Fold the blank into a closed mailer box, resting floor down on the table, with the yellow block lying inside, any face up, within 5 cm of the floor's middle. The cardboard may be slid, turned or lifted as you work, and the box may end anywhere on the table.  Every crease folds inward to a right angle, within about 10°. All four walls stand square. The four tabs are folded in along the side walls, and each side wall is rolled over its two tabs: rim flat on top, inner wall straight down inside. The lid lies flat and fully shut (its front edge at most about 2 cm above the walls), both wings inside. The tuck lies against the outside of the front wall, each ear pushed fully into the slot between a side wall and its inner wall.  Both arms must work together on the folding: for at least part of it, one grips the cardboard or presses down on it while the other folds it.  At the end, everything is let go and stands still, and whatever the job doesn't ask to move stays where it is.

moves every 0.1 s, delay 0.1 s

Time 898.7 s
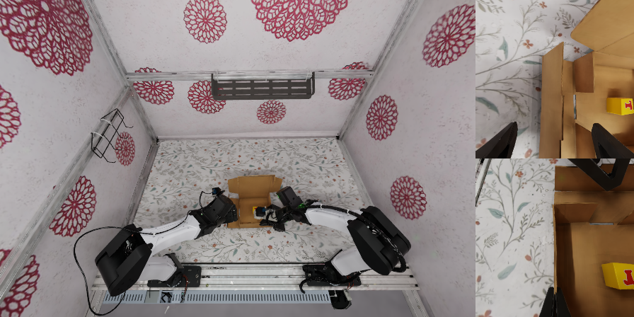C551 R520713329429570499498499600002 L486711344528579555594465502077

L509504497497504481500
L509503497497504480500
L512503498497504483506
L513505497498503486506
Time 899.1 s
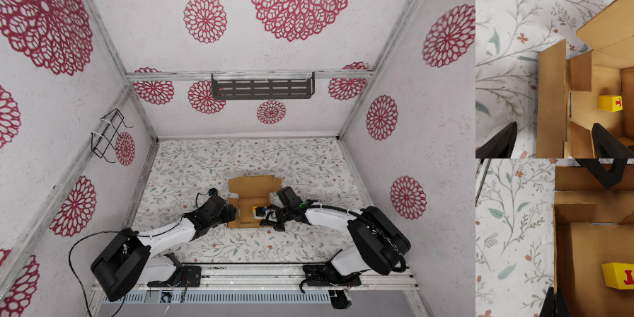C551 R520713329429570499498499600002 L486712344540575552588452501079

L514507497498503489500
L511510497498502491500
L510513496497502492500
L509514496497502492500
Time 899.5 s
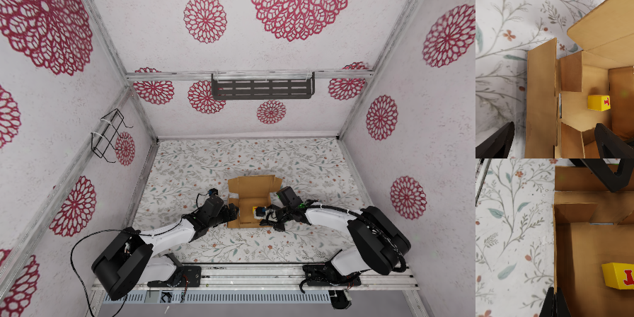C551 R520713329429570499498499600002 L489712344547571552583444500083

L508512496497502493500
L506509497497502495500
L504507497497501496500
L502507497497501497500
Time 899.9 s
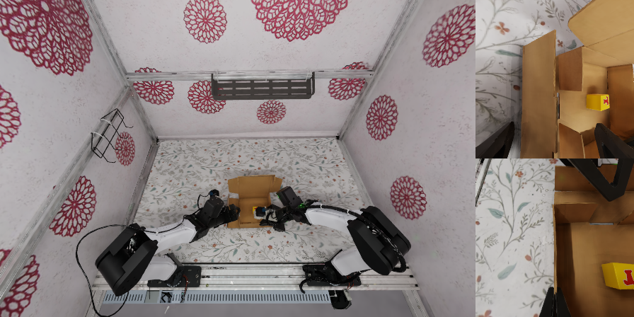C551 R520713329429570499498499600002 L491714344550570551581441500083

L502508497497501497500
L502508497497501497500
L501508497498501497500
L501508497497501498500
L500509497497501498500
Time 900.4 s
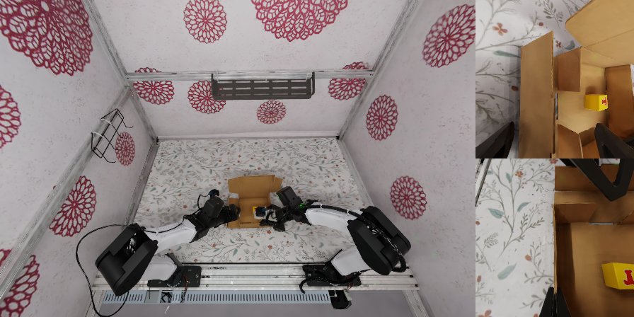C551 R520713329429570499498499600002 L491713344551569551581441499083

L500509496497501498500
L500509496497501498500
L500509496497501498500
L500509496497501498500
L500509496497501498500
L500509496497501498500
L500509496497501498500
L500508496
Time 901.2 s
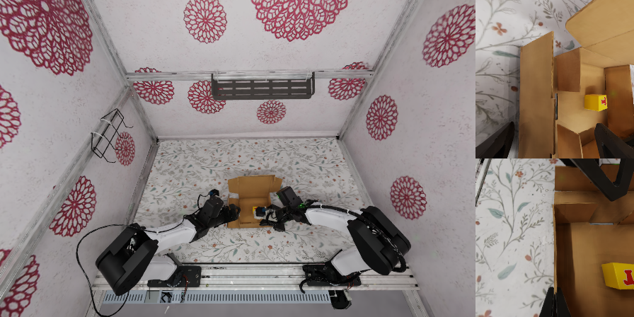C551 R520713329429570499498499600002 L491714344552569551580440500083

L501505497
L501502499
hold
hold
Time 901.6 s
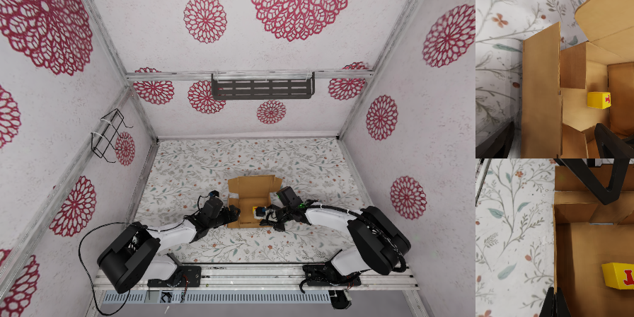C551 R520713329429570499498499600002 L491715343553569549580439500083

hold
hold
hold
hold
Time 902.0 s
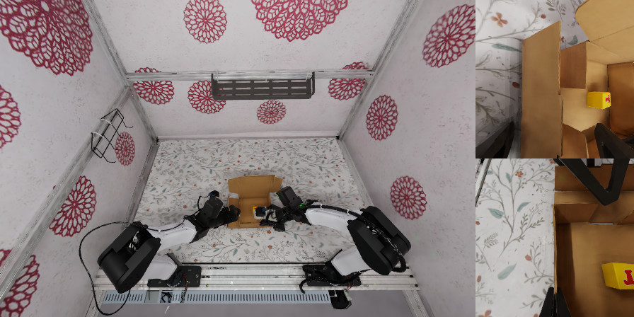C551 R520713329429570499498499600002 L491715343553569549579439500083

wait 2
L504500500
L507500500
L510500500
L512499501
L512499500
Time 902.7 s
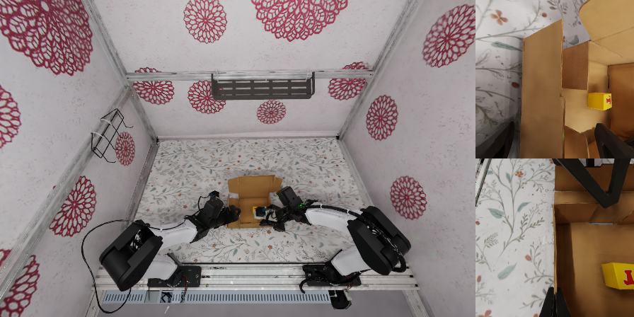C551 R520713329429570499498499600002 L492716344553569549579439501083

L510499500
L507499500
L506499500
L506498500
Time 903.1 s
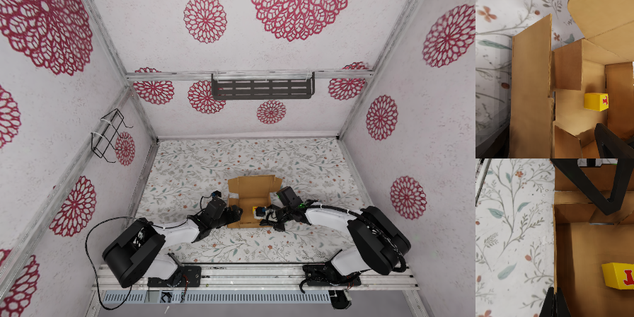C551 R520713329429570499498499600002 L494716344553568550579438501083

L506497500
L506496500
L506495500
L507492500500500502496
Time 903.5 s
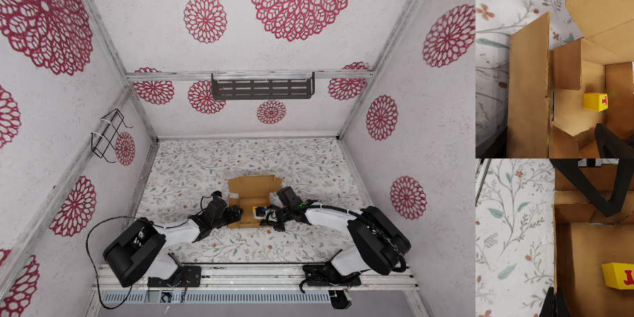C551 R520713329429570499498499600002 L494716344553569549579438501083

L508489501
L510486501501500501493
L512483501501501501495
L512483501
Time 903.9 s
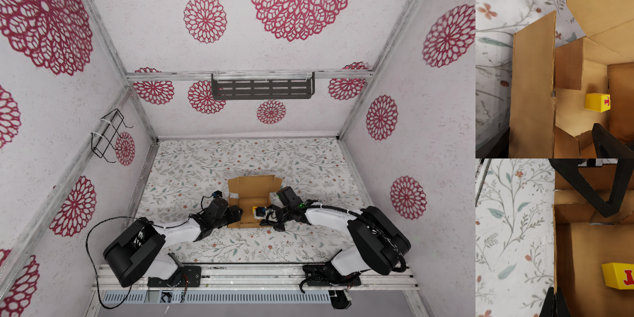C551 R520713329429570499498499600002 L494716343550571549581441503077

L513482502502501500500
L514482501502501501500
L514482501503502501500
L515482502503502502495
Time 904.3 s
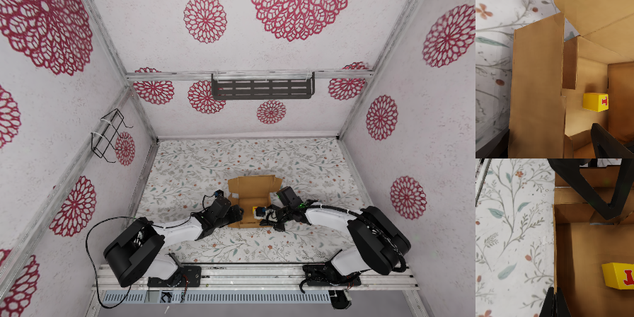C551 R521713329429570499498499600002 L496715343549573548582443503075

L514485502502501504495
L512487502502501504495
L508490502502500503500
L503495501
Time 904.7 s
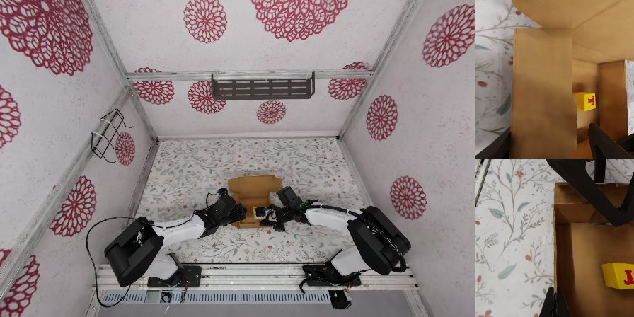C551 R521713329429570499498499600002 L499712344548573549583444501069

L502496501
L503495500
L503495500
L503495500
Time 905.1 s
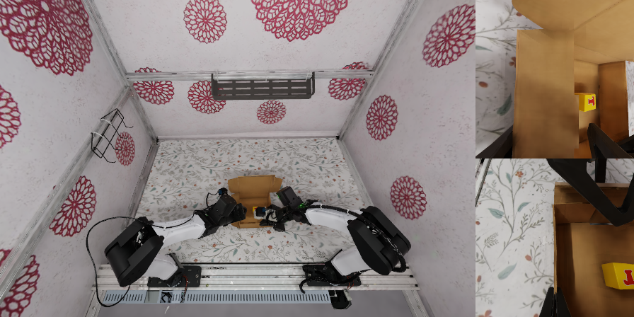C551 R521713329429570499498499600002 L499712344547573549583445502069

L503495501
L503495501
L503495501
L502496501
L503496501
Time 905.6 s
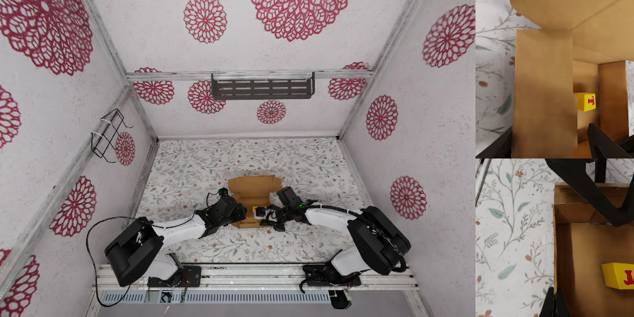C551 R521713329429570499498499600002 L499711344547573549584446502069

L503496501
L503496501
L503496501
L505495501501500502500
L507495501500500504500
L509495501500500505500
L508497501500500506500
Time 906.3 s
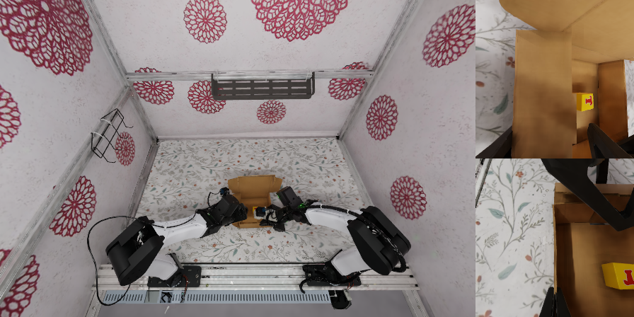C551 R520713329429570499498500600002 L501711344545575549585448501069

L506498501500500505495
L505499501500500504495
L504499501
L505498500501500502500
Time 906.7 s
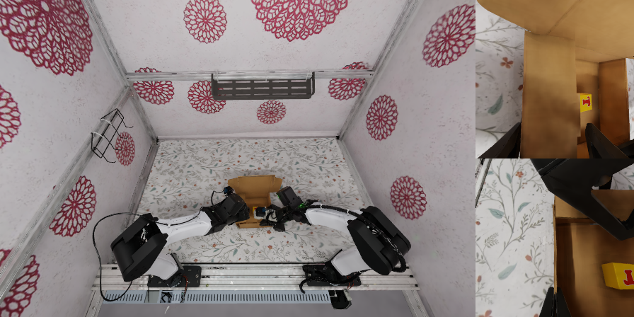C551 R520713329429570499498500600002 L502710344541577549588453501064

L505498500
L505498501501500502500
L506498501
L506498501500500502500
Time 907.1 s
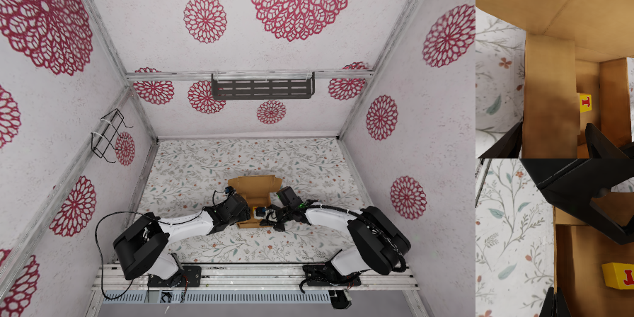C551 R520713329429570499498500600002 L503711344539578549589455501064

L505498500
L503498500
L502498500
L502499500
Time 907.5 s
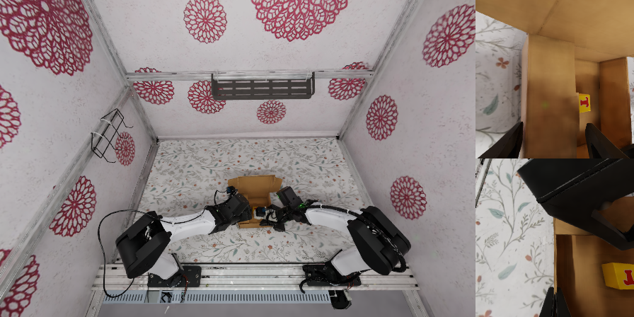C551 R520713329429570499498500600002 L504711344538578549590456501064

L502498500
L502498500
L502498500
L502498500
L502499500
L502499500
L502499501
L502499501
hold
L502499501
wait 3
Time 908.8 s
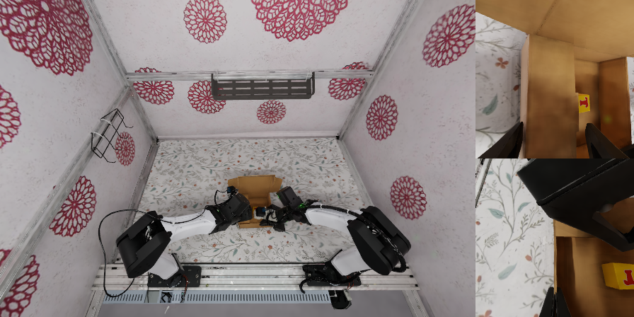C551 R520713329429570499498500600002 L504710344537579549590457501064

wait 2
L497498501501500500495
L494498502501500501495
L491497503501500502500
L489496503502500503500
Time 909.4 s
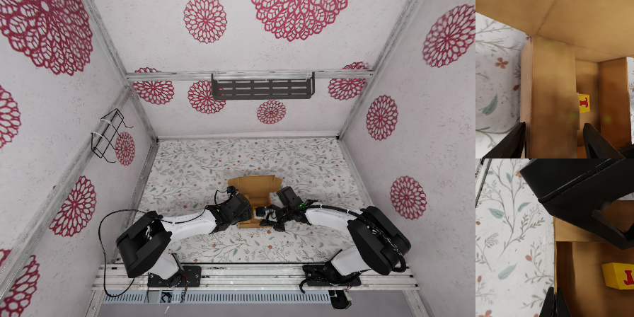C551 R520713329429570499498500600002 L504710344537579549590457501060

L488497503502500504495
L486497504502500505495
L484497505501499505500
L484496505501499505500
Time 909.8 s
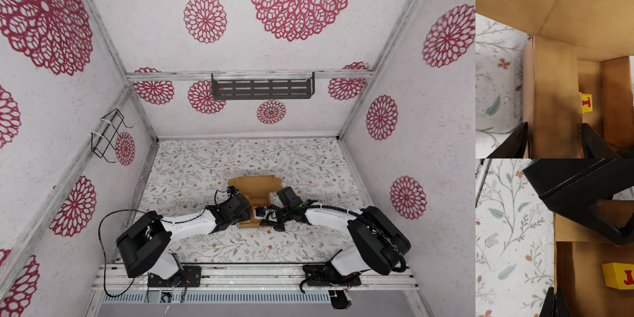C551 R520713329429570499498500600002 L503711344536579549591459500055

L486499505501499505500
L488502503502499505500
L490504502502499506500
L491506502501499508500
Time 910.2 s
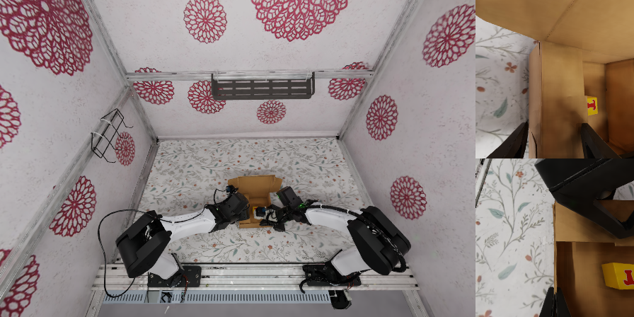C551 R520713329429570499498500600002 L502711345534580550592461500055

L492508501501500509500
L492509501500500510500
L492510499500500511500
L492511498499500511500
